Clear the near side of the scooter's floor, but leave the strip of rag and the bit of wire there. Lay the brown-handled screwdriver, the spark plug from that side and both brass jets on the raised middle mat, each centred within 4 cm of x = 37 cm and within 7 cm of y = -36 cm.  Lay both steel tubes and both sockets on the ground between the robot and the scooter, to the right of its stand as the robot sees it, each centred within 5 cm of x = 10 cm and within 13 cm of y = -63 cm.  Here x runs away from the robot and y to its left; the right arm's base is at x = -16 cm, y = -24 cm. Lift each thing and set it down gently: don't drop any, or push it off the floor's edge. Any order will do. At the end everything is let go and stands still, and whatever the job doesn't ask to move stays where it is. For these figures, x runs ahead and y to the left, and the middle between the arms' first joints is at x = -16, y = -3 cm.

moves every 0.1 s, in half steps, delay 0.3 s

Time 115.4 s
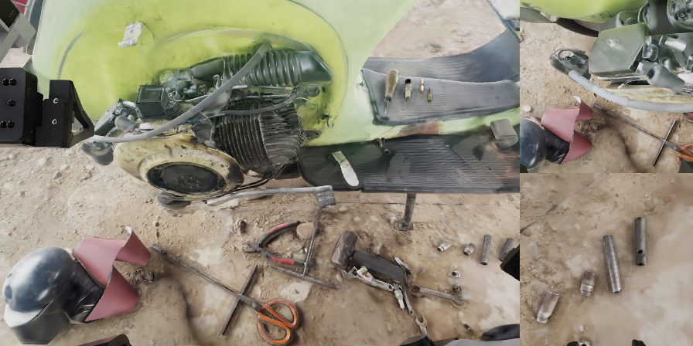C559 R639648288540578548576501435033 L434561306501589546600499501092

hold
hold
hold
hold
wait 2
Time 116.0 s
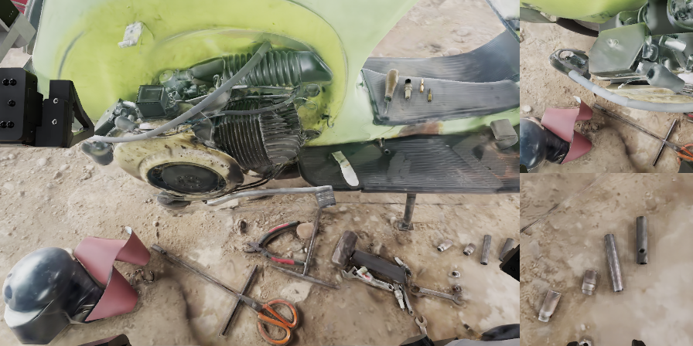C559 R639649288539578549577502436033 L434561306501589546600499501092

hold
hold
hold
hold
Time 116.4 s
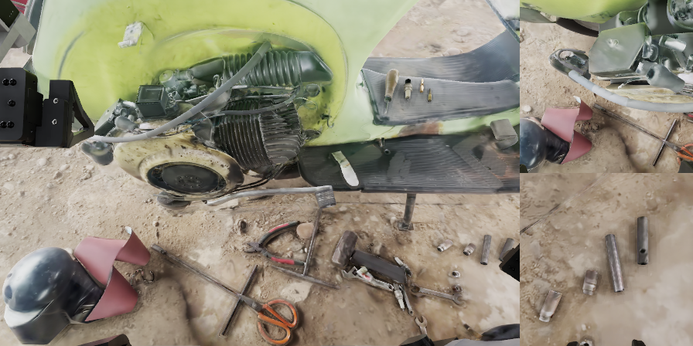C559 R639649288539578549577502436033 L434561306501589546600499501092

hold
hold
hold
hold
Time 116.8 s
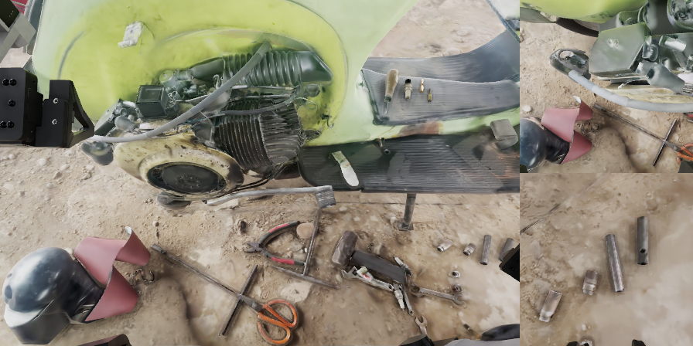C559 R639649288539578549577502436033 L434561306501589546600499501092

done
